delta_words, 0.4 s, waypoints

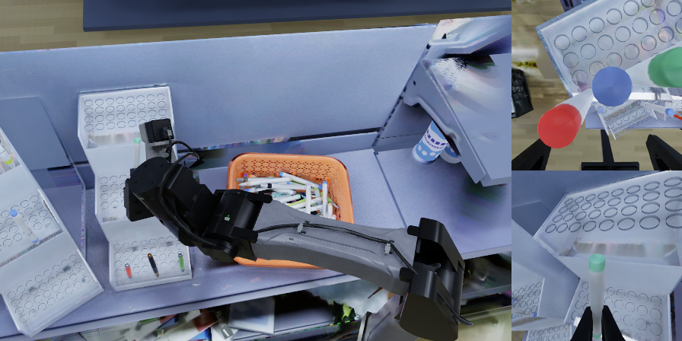R -132 631 371, -55 47 69, 83 32 45, 10. L -414 591 266, -7 90 43, 98 -1 20, 92. Camera 893, 8 85 52, 100 -9 0

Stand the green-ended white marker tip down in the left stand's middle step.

R left 103 up 52 near 40 tipaway 26 ccw 4 tipleft 4 close 10 L right 0
